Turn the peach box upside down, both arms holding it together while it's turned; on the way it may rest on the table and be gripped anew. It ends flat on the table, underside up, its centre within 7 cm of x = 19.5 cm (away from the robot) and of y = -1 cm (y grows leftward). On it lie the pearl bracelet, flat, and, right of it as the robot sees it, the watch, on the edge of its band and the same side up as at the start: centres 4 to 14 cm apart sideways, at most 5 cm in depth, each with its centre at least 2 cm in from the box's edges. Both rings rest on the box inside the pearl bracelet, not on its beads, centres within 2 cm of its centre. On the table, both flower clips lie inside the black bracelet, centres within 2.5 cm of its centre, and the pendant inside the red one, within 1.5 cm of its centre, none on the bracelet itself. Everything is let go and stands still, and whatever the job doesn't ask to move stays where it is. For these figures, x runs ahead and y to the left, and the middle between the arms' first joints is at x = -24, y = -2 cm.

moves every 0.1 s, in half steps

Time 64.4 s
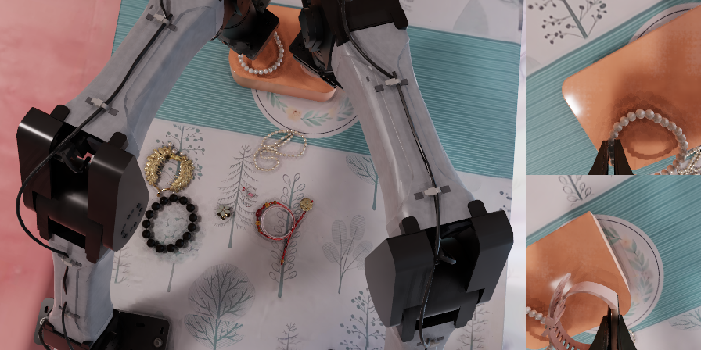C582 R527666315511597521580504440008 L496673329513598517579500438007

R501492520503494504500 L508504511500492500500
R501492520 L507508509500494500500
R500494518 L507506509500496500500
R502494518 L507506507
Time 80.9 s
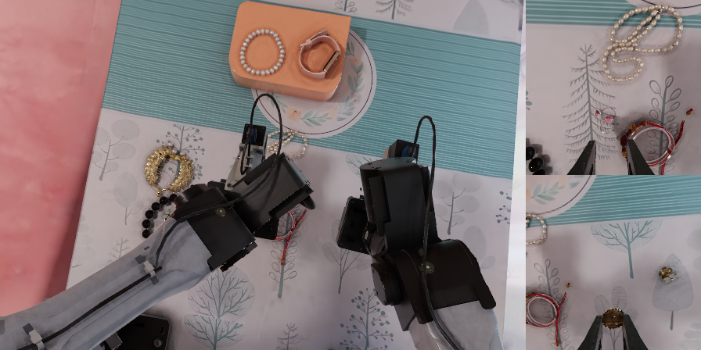C582 R538670260501595530597507475020 L496682267509597523598495482029

L494548499491486509500
L494538497493490509500
L494526497497492506500
L496518501498492502500
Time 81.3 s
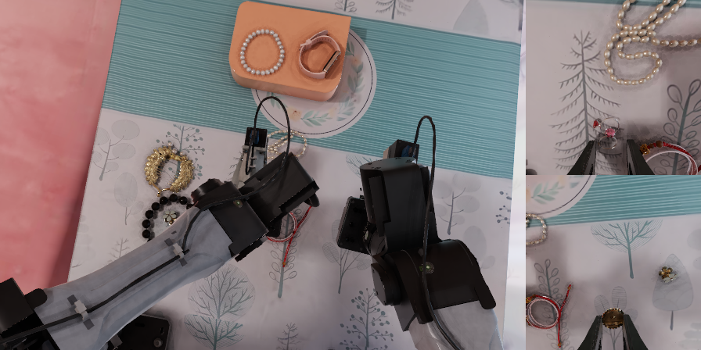C582 R538670260501595530597507475020 L496688267505598520599498485029

L496510501500494502500
L492506499498494502500
L492506499498494502500
L492506499498494502500
L492506499498494502500
L492506499498494502500
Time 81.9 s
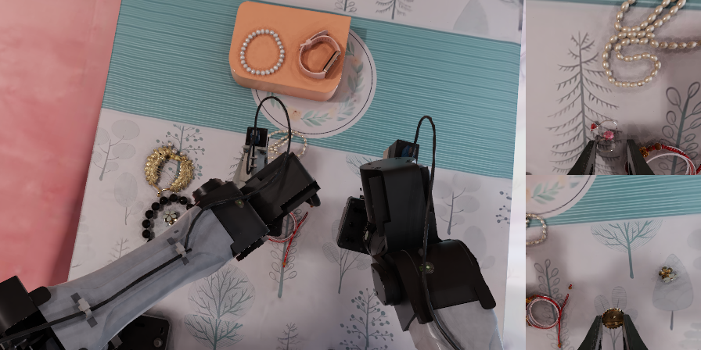C582 R538670260501595530597507475020 L496688267505598520599498486029

L492506499
L492506497
L494506497
L494506497
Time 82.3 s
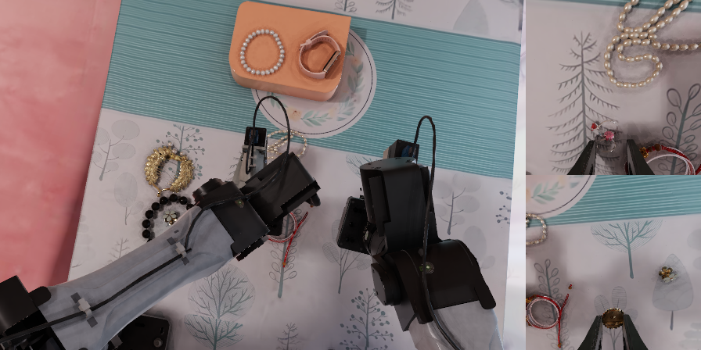C582 R538670260501595530597507475020 L496688267505598520599498487029

L494506497
L494506497
L496506497
L496504497
L496504497
L496504497
L496504497
L496504499
L496504499
L496504497500500502494
L496504497500500502494
L496504497498500502489
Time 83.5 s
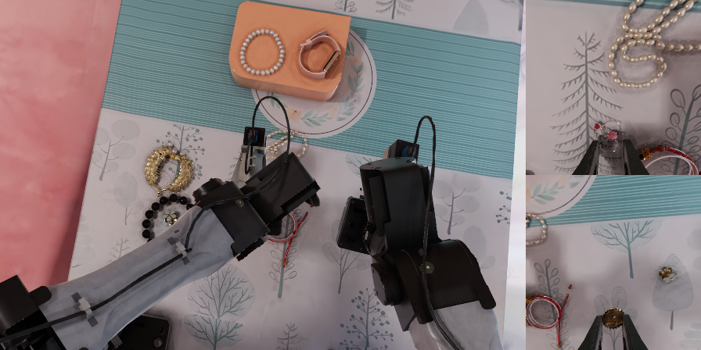C582 R538670260501595530597507475020 L495688267503598521599499488021

L497504496498500500489
L501504496498502498490
L502504498498502498491
L504488497501502496494
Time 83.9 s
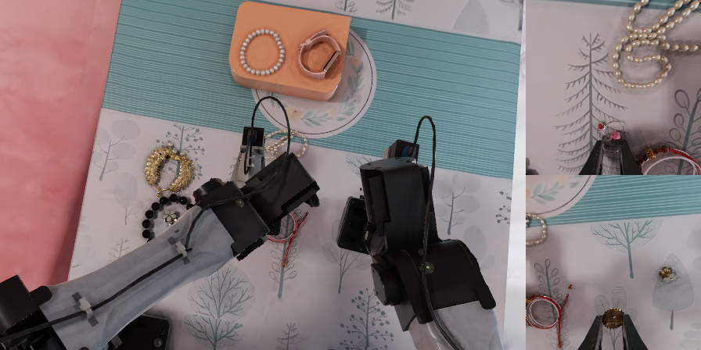C582 R538670260501595530597507475020 L495688268502598521599500488016

L508472499503502492494
L508456499506502487504
L508438501510502483500
L510426531510508485500
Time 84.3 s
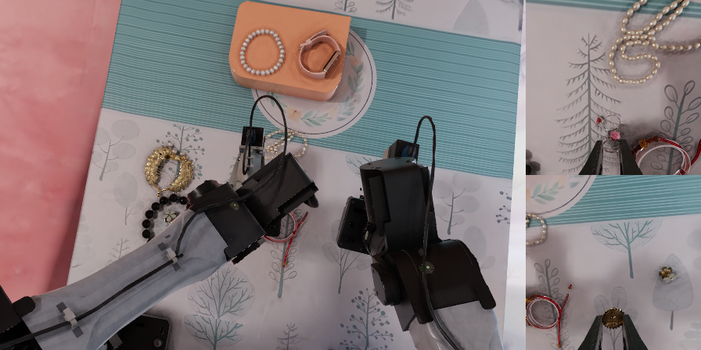C582 R538670260501595530597507475020 L495685267506598521599497487016

L512424559509514491500
R478504499498506502500 L522428606507524495500
R457508498498512502500 L529432639510534497500
R417516497497522504500 L526442652508544499500
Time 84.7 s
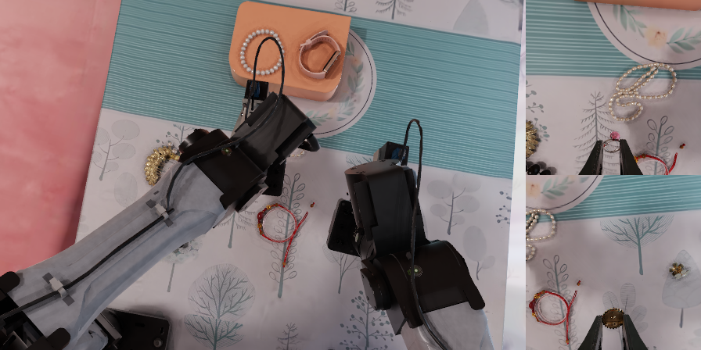C582 R533670259499596529596509475020 L497677284508597522598496482016

R393526498495536505500 L524444650506550501500
R381526504495546505500 L526444650508552501500
R379514516503554506500 L528446652510552501500
R405500527509548505500 L527454644510550499500
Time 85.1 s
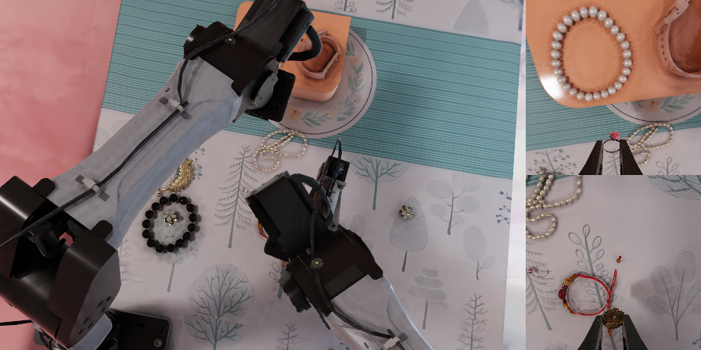C582 R514677255501598521592507462020 L500672309509598520593499464016

R429496528511542505500 L524460636510548499500
R462492529510530503500 L518468603510540499500
R477488527510520503500 L516470577510532499500
R487488526510512501500 L511470541508524497500
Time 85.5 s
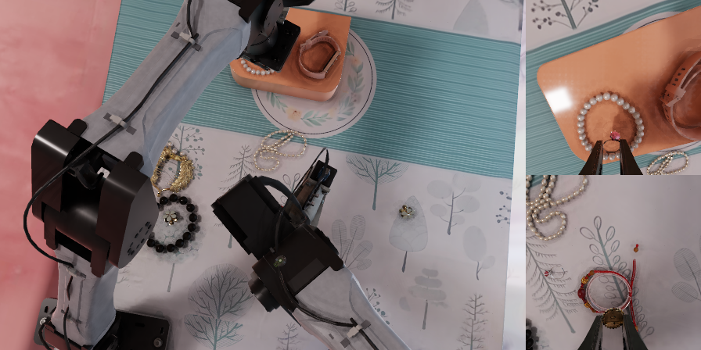C582 R509677255503598521586508450020 L502672324510598519587501450016

R487488526510508499500 L509468523507516495500
R487488526510504499500 L506470513507510495500
R487488526510502499500 L504472512507508495500
R490492519508502499500 L501472510505506495500
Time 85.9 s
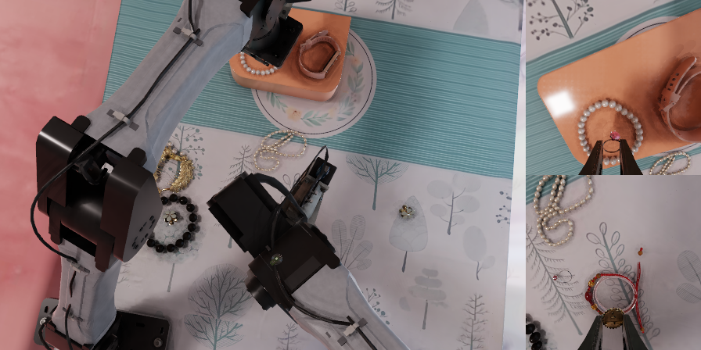C582 R508676257503597524585510449020 L503671325511598519584501446016

R494496513 L501474510505506495500
R497498506 L501474510506504497500
L501480506
L502486502
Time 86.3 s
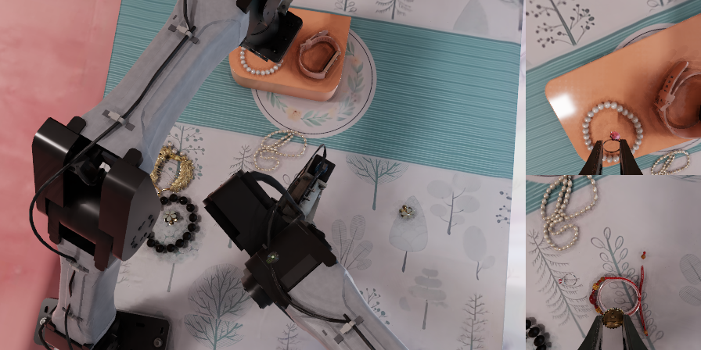C582 R507676259504597525585510448020 L503669327513597520583501445016

L500490500
L500490500
L500492500
L500492500
L500492500
L500492500
L500492500
L500492500
L500492500
L500492500
L500494500
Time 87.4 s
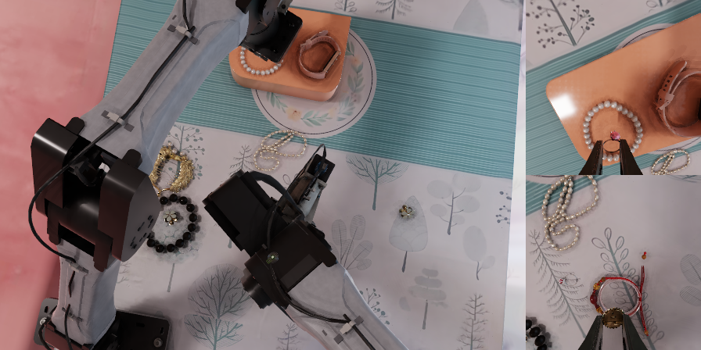C582 R507676259504597525585510448020 L503669327513597520583501445016

L500496500
hold
hold
hold
R497518496494498497500 L498516500498498502500
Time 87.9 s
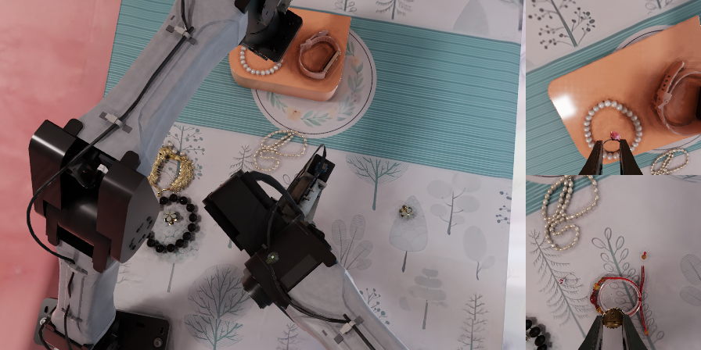C582 R507676259504597525585510448020 L503668327513597521583501445016

R497538492487498496500 L496528501497498504500
R499552492485498492500 L496542501493498505500
R499554492485498492500 L498556498491500507500
R501548492487498494500 L498568498489500508500
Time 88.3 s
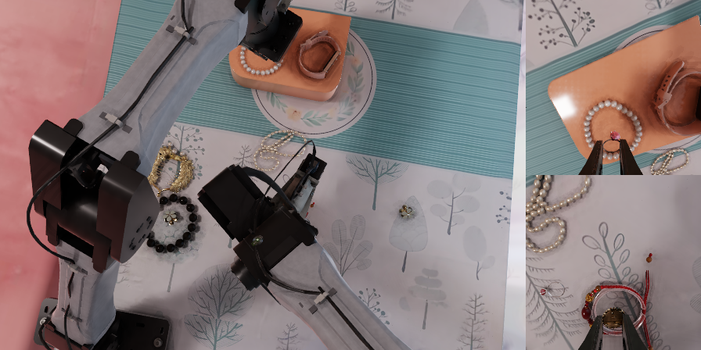C582 R507684259509598519585503448019 L503668327513597521583501445016

R501542492487498496500 L498580498487500508500
R501522492492498499500 L497572496487498508500
R501508492 L495558495489498508500
R501500494 L495548495491498505500
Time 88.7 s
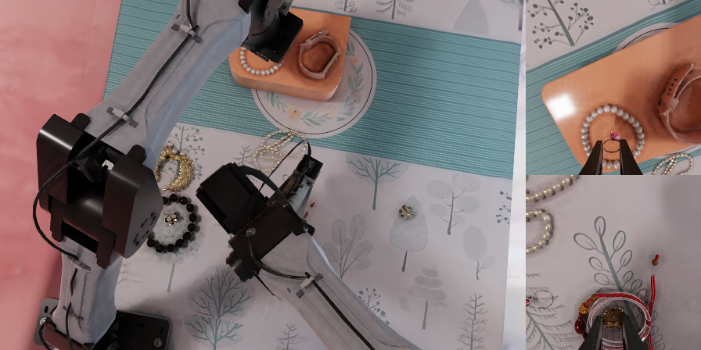C582 R507687259510598516585500448019 L503671327512597520583501445016

R501500496 L497546494491500505500
R501500496 L497546494491500505500
R501500496 L495546495491500505500
R501500496 L495546495491498505500
R501500496 L495546495491498505500
R501500496 L495544495491498505500
R501500496 L497534496493500505500
R504500497 L497520496
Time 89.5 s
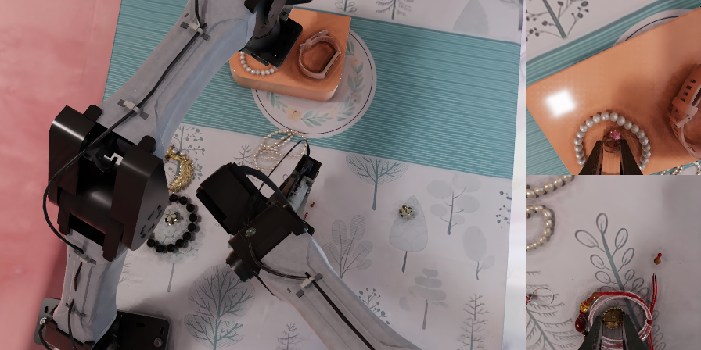C582 R506687258509598516586500449019 L503676327510598516583500445016

L498506498
hold
hold
hold
R500500498500500500514 L500500498500500500514
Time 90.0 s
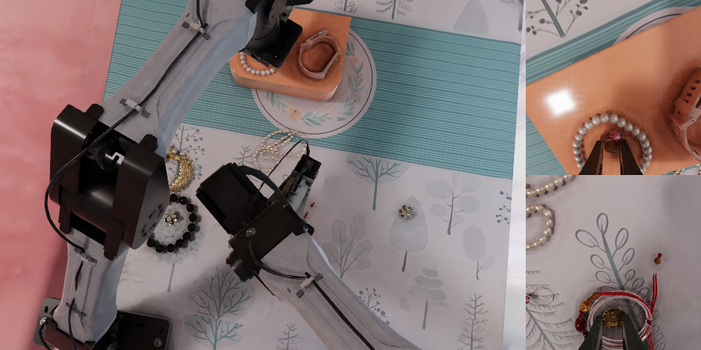C582 R506687258509598516586500449021 L503677326510598516583500445019

R500500498500500500509 L498500498500500500507
hold
hold
R500484502504502501500 L500472500504500497500
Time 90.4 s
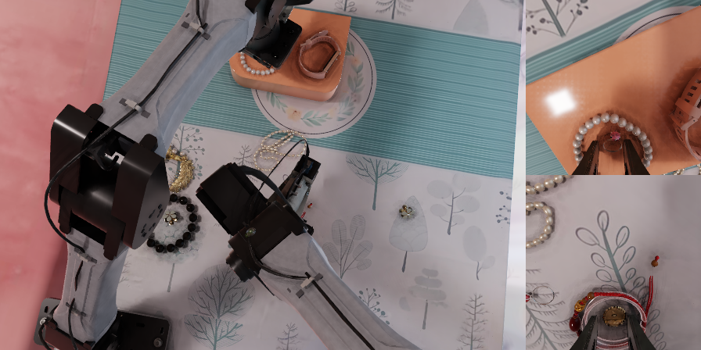C582 R506687258509598515586500449028 L503677326510598516583500445024

R499468504507502505500 L502446502509500495500
R499452506511502509500 L502428502513500492500
R497442508515500510500 L502412502517500492500
R529448508513484504500 L502402502519500489500
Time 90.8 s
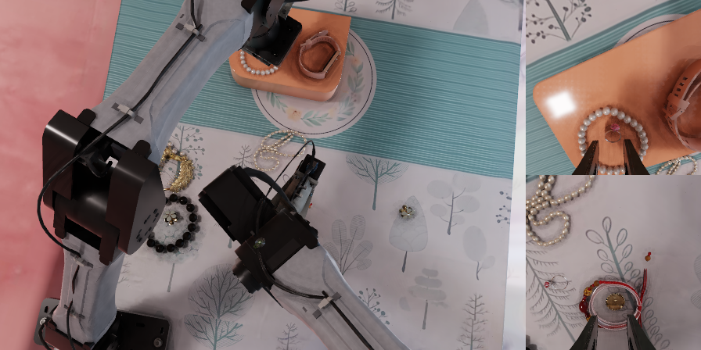C582 R506680258505598520586506450028 L503672327512598519583501445024

R564456510510470499500 L502406502517500490500
R614476507509446489504 L498430472513518494500
R645496497506426481500 L494448442510536497500
R659506495505408475506 L493472404512562498500
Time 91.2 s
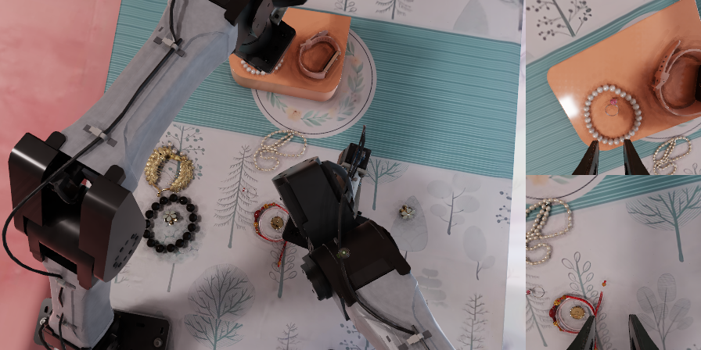C582 R522675261503596526592508463032 L501667323513597521581502441024

R653504500507398475500 L497486383514582498500
R641506497505394477505 L500500361512598500505
R624508496503394477500 L505506356510606501505
R584512495502406484500 L505510356510610499505
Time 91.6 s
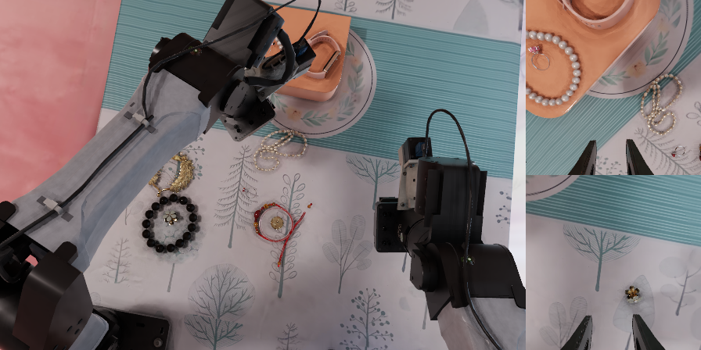C582 R553674262502595531600496504038 L496672299519597515546505411028

R552512495502422488500 L506512360512610496500
R518512496501444494500 L507510370512604496500
R499512496500464498500 L508508380511598494500
R490514497498478502500 L510500412509578493500
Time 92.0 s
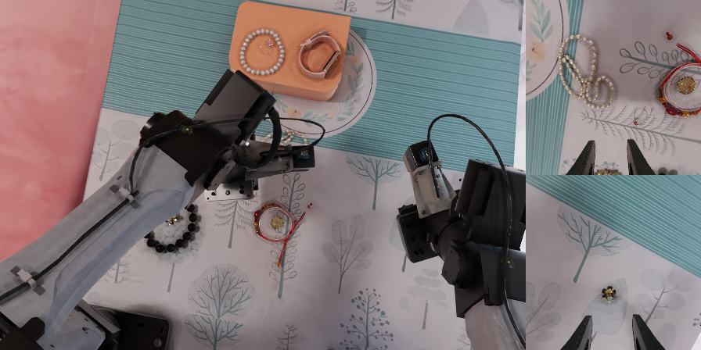C582 R558673262499595533595491529038 L494677277522597506499506400030

R492514497499488504500 L512494438509560493500
R493514495499494504500 L516486470507538491500
R493514495 L518482485507524491500
R495516493 L517480494505514491500
